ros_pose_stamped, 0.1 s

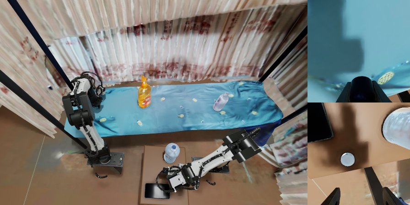R -60 -137 443, 15 1 -99, 98 -14 15, 58. L 307 424 534, -4 -1 -100, -32 -95 2, 28. Camera -200 33 1385, 55 1 -83, 5 -100 2
right_pose: {position: {x: -0.0603, y: -0.1373, z: 0.4431}, orientation: {x: 0.751, y: 0.656, z: 0.060, w: 0.048}}
right_gripper: {position: 0.0577}
left_pose: {position: {x: 0.3071, y: 0.4238, z: 0.5344}, orientation: {x: 0.987, y: -0.160, z: -0.020, w: 0.006}}
left_gripper: {position: 0.0275}

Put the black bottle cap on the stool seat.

right_pose: {position: {x: -0.0447, y: -0.1311, z: 0.4687}, orientation: {x: 0.808, y: 0.577, z: 0.104, w: 0.056}}
right_gripper: {position: 0.0580}
left_pose: {position: {x: 0.2846, y: 0.3926, z: 0.5459}, orientation: {x: 0.971, y: -0.241, z: -0.003, w: -0.004}}
left_gripper: {position: 0.0000}
